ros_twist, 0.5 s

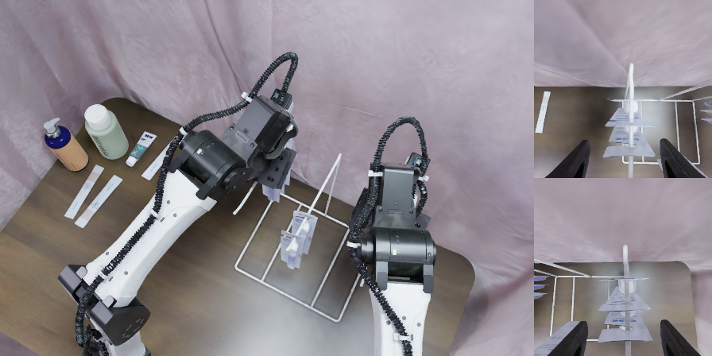R 418 -90 296, 57 0 -82, 0 -100 0, 63. L 423 141 302, 58 1 -82, 0 -100 -1, 63. Camera 64 -43 1063, 38 20 -91, 46 -89 0

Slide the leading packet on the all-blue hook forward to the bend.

right_twist: {linear: {x: -0.010, y: -0.003, z: -0.006}, angular: {x: -0.02, y: 0.03, z: -0.01}}
right_gripper: {position: 0.049}
left_twist: {linear: {x: -0.011, y: 0.002, z: -0.004}, angular: {x: 0.02, y: 0.01, z: 0.03}}
left_gripper: {position: 0.063}
